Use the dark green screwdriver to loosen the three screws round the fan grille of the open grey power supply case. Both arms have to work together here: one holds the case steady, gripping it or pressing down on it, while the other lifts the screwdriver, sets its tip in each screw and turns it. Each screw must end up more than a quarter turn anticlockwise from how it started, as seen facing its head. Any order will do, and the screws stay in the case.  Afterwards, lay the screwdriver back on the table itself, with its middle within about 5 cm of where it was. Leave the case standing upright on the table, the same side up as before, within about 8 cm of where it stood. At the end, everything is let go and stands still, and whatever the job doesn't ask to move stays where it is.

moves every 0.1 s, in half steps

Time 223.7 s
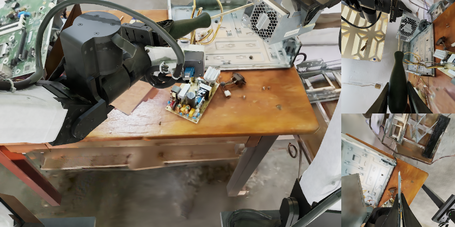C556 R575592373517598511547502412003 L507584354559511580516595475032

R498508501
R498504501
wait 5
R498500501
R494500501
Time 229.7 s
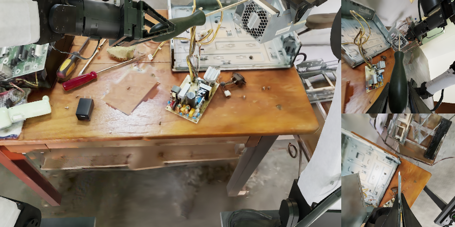C556 R571592375519597513549502413003 L507582351591533527542428445032

R487504493496494505498 L508494507504506498490
R487504493496494505498 L508494507505506497490
R494504492496494505498 L502494504505506497490
R498504492496496505498 L495496498505506497490
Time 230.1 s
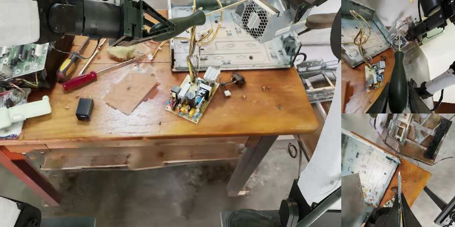C556 R571592375519597513549502413003 L507582351591533527542428445032

R512504489496500505498 L487496493505506497490
R525504487496504502498 L481496485505506497490
R534504487496506502498 L483496484505506497490
R542504485497510499498 L482500482504504498490
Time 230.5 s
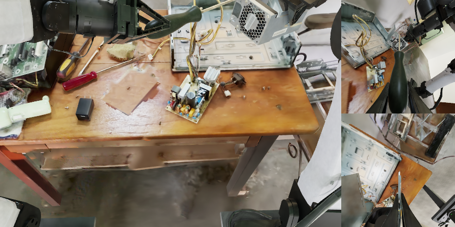C556 R569593374514598512552503415003 L504580351591531528542429443032

R544502489498512496498 L490510480509506504490
R544502489499514494498 L494520480516506510490
R540500491499514494498 L496532484541506526490
R537500490499512494498 L496546488560504539490
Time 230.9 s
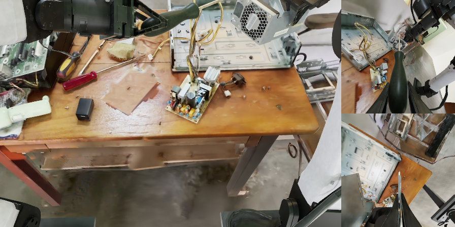C556 R570593374514598511552503415003 L503579350589532531545440434032

R538500492499512494498 L497560490580502556490
R538500492499512494498 L498568492594502564490
R532500493499512494498 L494572496604498571490
R521500494499508494498 L489574501606496576490
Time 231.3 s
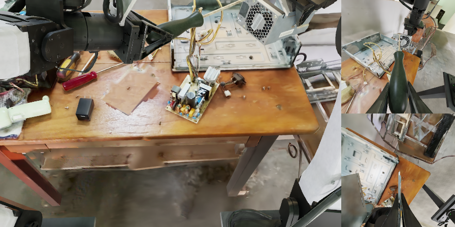C556 R573593374514598511549502413003 L505585349581535548553492416032

R513500495500506496498 L483580502604492579490
R507502496 L480580506604490579490
R505500497 L476580506602488580490
L475582504601486583490
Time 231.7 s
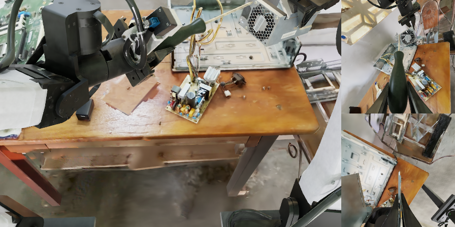C556 R574593373516598510548501412003 L506588351570520568548557434032

L474590502595486584490
L473606500588482588490
L481596498563484575490
L489582497541486562490
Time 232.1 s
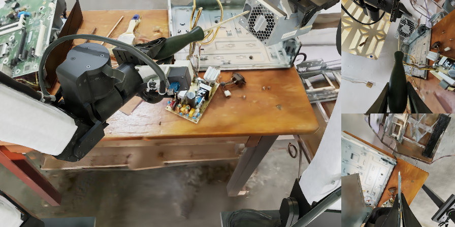C556 R574593373516598510547501412003 L505594353562504578527593474032

L495552496513490538490
L499534494492492520490
L498528492488494511490
L496500497
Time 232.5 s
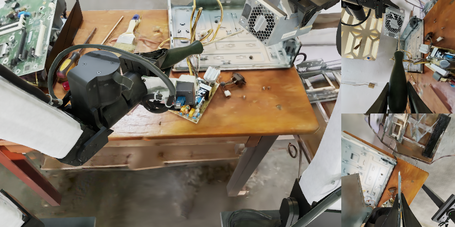C556 R574593373516598510547501412003 L505600353559512580516595474032

L497494499
hold
hold
hold
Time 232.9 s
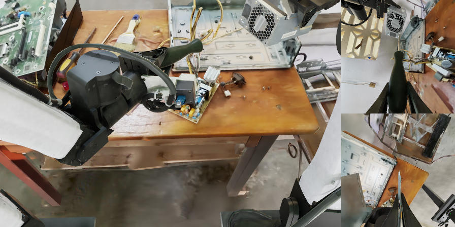C556 R574593373516598510547501412003 L505599353559511580516595475032

hold
hold
hold
R496498502
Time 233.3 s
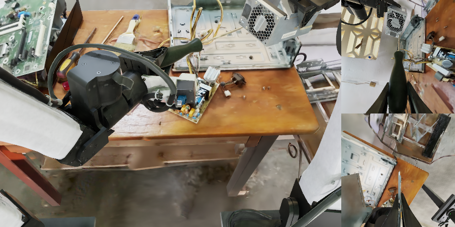C556 R574593373516598510547501412003 L504599353558511581516595475032

R495500503500498500498
R493500504
R491500505
R491500505
R491500505
R493500504
R493500504
R496500505
R496500505
R496500505
R496500505
R497500504
R497500504
hold
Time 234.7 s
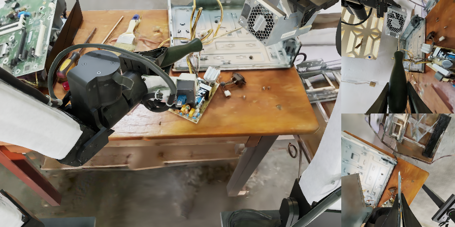C556 R574593373516598510547501412003 L504599353558511581516595475032

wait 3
R500504500
R500504500
R496504502500498500498
R494504501
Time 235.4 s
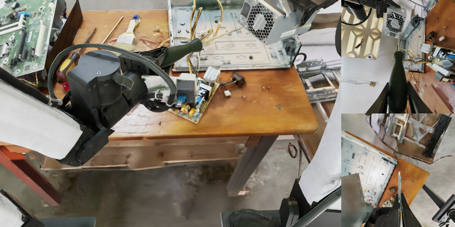C556 R573593374516598511547502412003 L504599353558511581516595475032

R483502502500494500498
R477502503500492500498
R474502502500492500498
R470504502500490500498
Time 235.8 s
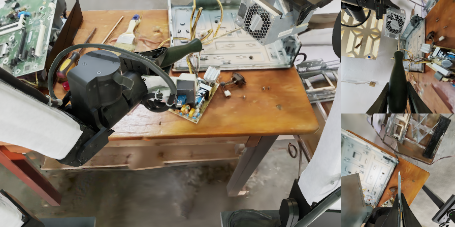C556 R572593374518598511549501413003 L504599353558512581516595475032

R468504503499490503498
R467504501498488505498
R470506499498490505498
R470506499497490508498
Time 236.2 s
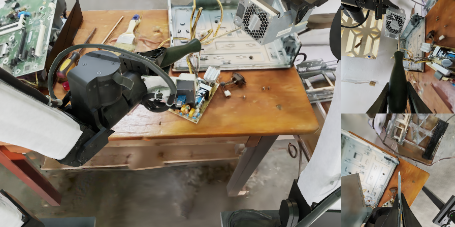C556 R571593374521597512549500413003 L504600353557512581516595475032

R470506499497490508498
R472508498498490510498
R472508498498490510498
R472508498498490510498
R472508498497490511498
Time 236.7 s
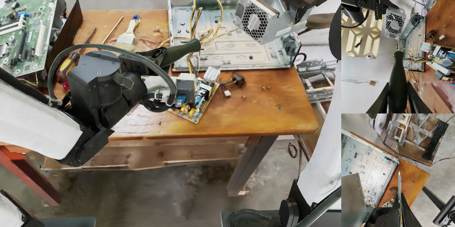C556 R571592375521597512549500413003 L504600353557512581516595475032

R476508497496490509498
R476508497496492509498
R479508498497492508498
R477506498497492508498 L509486504499504494490
R478508496496492509498 L513472512499504489490
R478508496496492509498 L513472512489504483490
R480506497497492508498 L514470511480504479490
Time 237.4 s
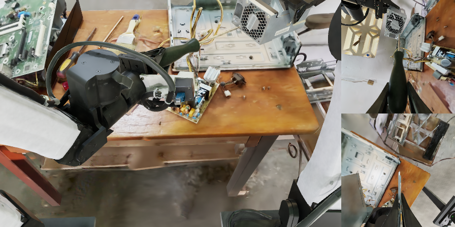C556 R570592375521597513550500413003 L503600353557514581519593470032

R481506498497492508498 L515470512467506470490
R480508497496492509498 L515470512459506465490
R482508496496492509498 L515470512455506460490
R480506497497492508498 L514472511451504458490
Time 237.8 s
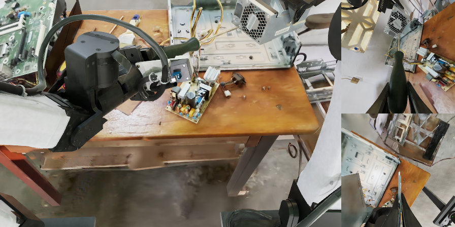C556 R570592375521597513550500413003 L503599352559525577531580450032

R480508497497492508498 L514472511450504456490
R482508496496492509498 L514472511450504456490
R481508494496494509498 L514470511450504456490
R482508496496494509498 L514470509449504457490
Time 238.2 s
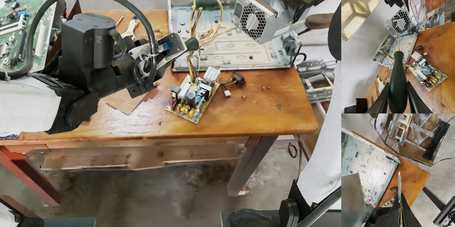C556 R570592375521597513550501414003 L504600352564535569545556430032

R482506496497494508498 L514470509449504457490
R483506497497494508498 L514470509450504458490
R484506495497494508498 L514472509450504458490
R487506496496494506498 L514472511450504458490
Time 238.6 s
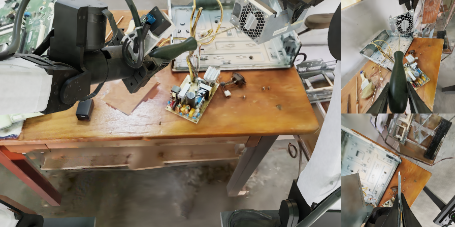C556 R569593375519597513551501414003 L503599351569541559554524419032

R488506495496494506498 L515474512449504457490
R491506496497494504498 L518474513449504457490
R491506496497494504498 L515474512447504458490
R490506494497496504498 L515474512448506459490
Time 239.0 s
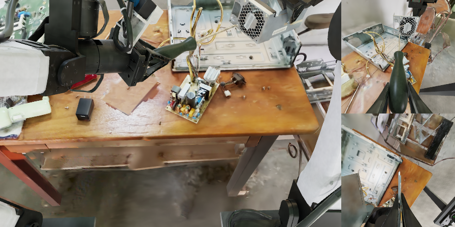C556 R569593376519597514551502414003 L503599351577543548557490418032

R490506494496496505498 L514474513448506459490
R492506493496496505498 L514476513448506459490
R492506493496496505498 L514476513448504459490
R492506493496496505498 L514476513448504459490
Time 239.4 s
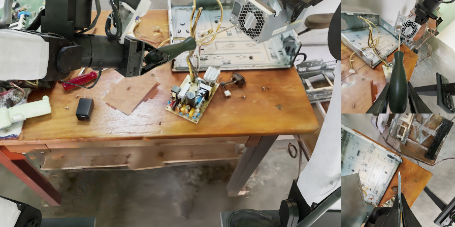C556 R569593376519597514551502414003 L504599350584539537552456427032

R492506493496496505498 L514476513452504464490
R492506493496496505498 L512476514459506467490
R492506493496496505498 L512476514469504475490
R492506493496496505498 L510476515478504480490
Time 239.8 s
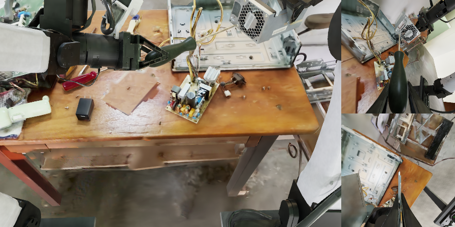C556 R569593376519597514551502414003 L504598350589534529545433441032

R492506493496496505498 L511476517491504487490
R492506493496496505498 L511478517497506490490
R492506493496496505498 L511478517504506494490
R492506493496496505498 L509478518506506495490
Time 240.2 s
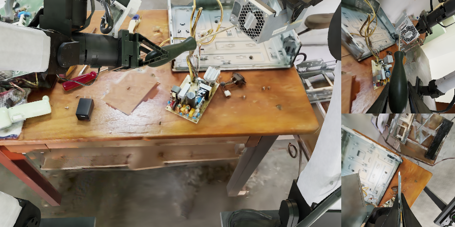C556 R569593376519597514551502414003 L504598350590533527543428445032

R492506493496496505498 L509478518507506496490
R492506493496496505498 L509478518509506495490
R492506493496496505498 L509478518509506495490
R492506493496496505498 L509480518509506495490
R496506493496498505498 L503480514510506497490
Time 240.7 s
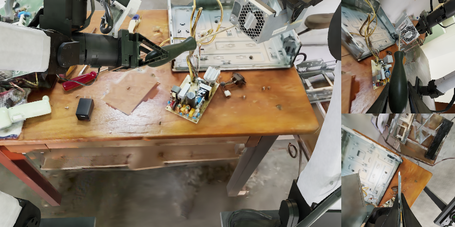C556 R569593376519597514551502414003 L504597350590533527543428445032

R503506492 L496480509510506497490
R515506490496502505498 L487480505510506497490
R532506488496506502498 L479480499510506497490
R540504486496510502498 L480480497511506499490
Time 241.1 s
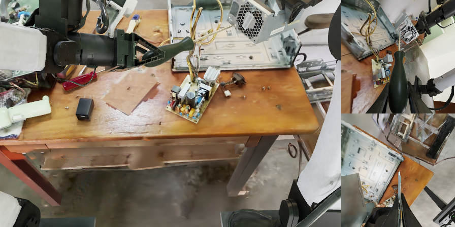C556 R568593375515598514553504415003 L502597349591532526541427446032

R549504486496514497498 L484482495511504499490
R547502487497514495498 L489502479513506507490
R548500489498514492498 L489524461513506516490
R552500491501516488498 L491546435526508534490
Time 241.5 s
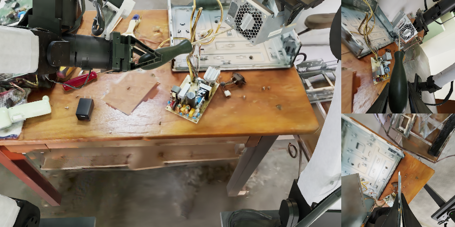C556 R566593374510599512554504416003 L501597345591534525542430443032

R554498492500516487498 L491558421539508550490
R556498491499518485498 L520564429552502557490
R555494494501518484498 L543568449559494558490
R549494495502514486498 L580560490554478544490
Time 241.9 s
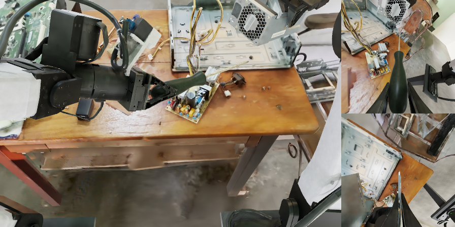C556 R569594374511599511552504415003 L510603330584545530549458424032

R537496497500512487498 L601548527548462532490
R523496497501508488498 L611548546538450521490
R513496498501506493498 L609564550528442519490
R506498499 L607564551527440518490
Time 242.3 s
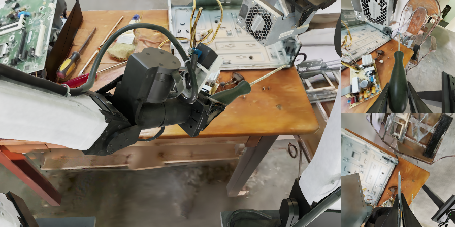C556 R573593374516598510549501413003 L534611329578542547558480421032

L609550554531438513490
L592550547531442513490
L571558542529446517490
L526566538520456517490
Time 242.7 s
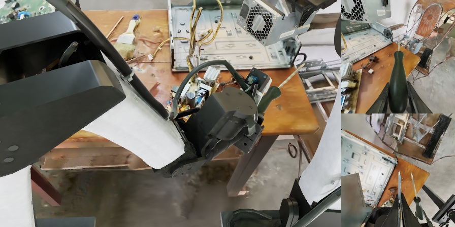C556 R573593374517598510548501412003 L553620331566538565572493431032

L498570535513466516490
L481566532506474515490
L485562528502482513490
L491548522502486508490
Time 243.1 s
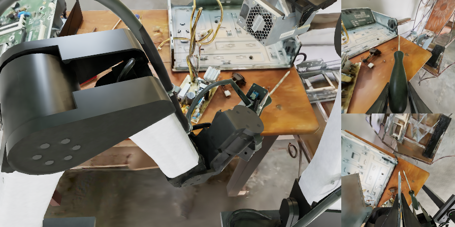C556 R573594374517598510548501412003 L552630333558541570577498437032

L495542521501488506490
L494528519503490505490
L494518519503490505490
L494512519505490504490
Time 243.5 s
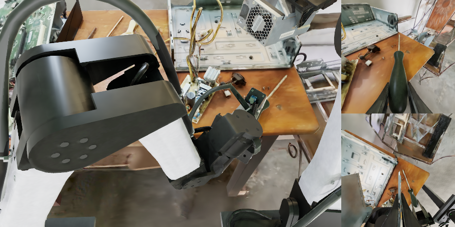C556 R573594373517598510548501412003 L553633333558542570578498437032

L494512519505490504490
L494512519505490504490
L494512519503490505490
L492512515503492505490
L493506513502494504490
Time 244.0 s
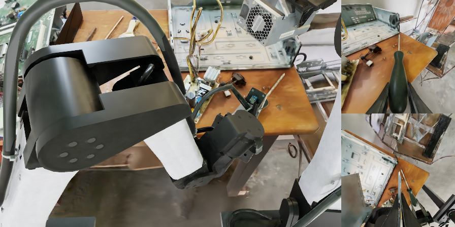C556 R573594373517598510548501412003 L553634334555541572579500439032

L495506507
L497504504
hold
hold
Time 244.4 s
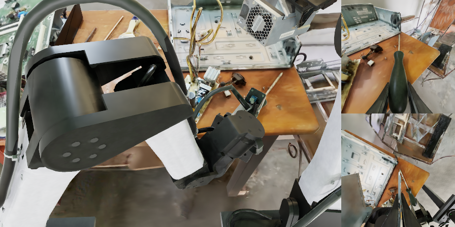C556 R573594373517598510548501412003 L552634335554542573580500440032

hold
hold
hold
L500500500500500500525
L500500500500500500525
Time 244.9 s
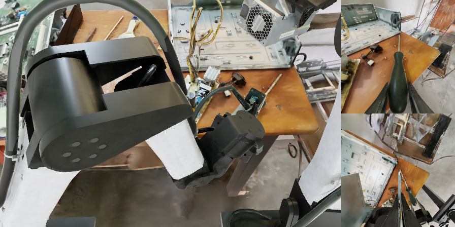C556 R573594373517598510548501412003 L552634335554542573580500440045

L500500500500500500521
L497504499
L497504499
L497504499
L494490496
L490476494
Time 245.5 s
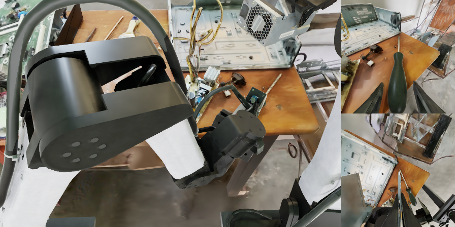C556 R573594373517598510548501412003 L552635335554542573580501440056

L480438488
L471394483
L441362476504506491500
L412362473504508491500
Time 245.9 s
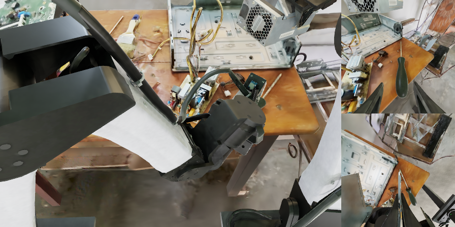C556 R573594373517598510548501412003 L546620333554543573580501440056

R488498495502496499498 L378392473501512497500
R476498488502494499498 L367412474500516500500
R442494471504488495498 L358438476496516502500
R412484460508482494498 L356456477496516502500
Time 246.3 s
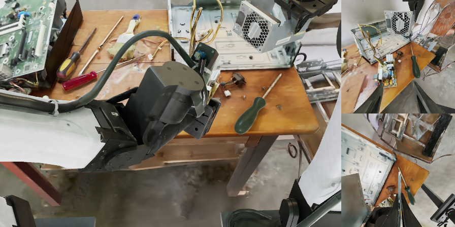C556 R569596370516598509551499414003 L521605332553543573581501441056

R378476446511474490498 L355474480495516503500
R367476438512474489498 L358484478496518505500
R363482442512474487498 L367488474496520505500
R360488450512474487498 L375490467496524502500
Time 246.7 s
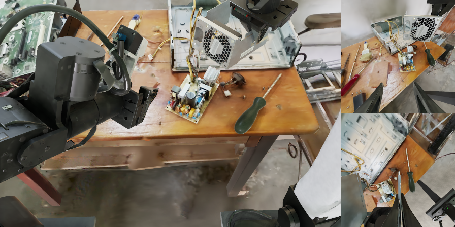C556 R544593358516597516568501427003 L491600333548548574584500446056

R358494469511472490498 L388494461496526502500
R357496479509470491498 L399498457498530501500
R356498495508468494498 L412494455500534500500
R350498510508466494498 L419480461505536497500
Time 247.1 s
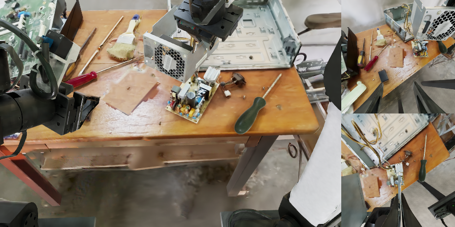C556 R519593352513597523583502444003 L465603328543558570587496450056

R350508518506466495498 L440458470516538496500
R353516517504466494498 L454450481523540497500
R388544515504474494498 L478454489527538500500
R421568513504480495498 L492456497530534502500
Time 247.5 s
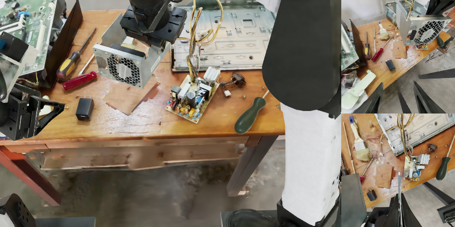C556 R497596353508596526592503460003 L453602324549559564583492445056

R461582511504490494498 L507462501528528502500
R489596501499494489498 L513468503523520502500
R499600498498496487498 L517472503520516499500
R500596500498498487498 L516476501514512497500
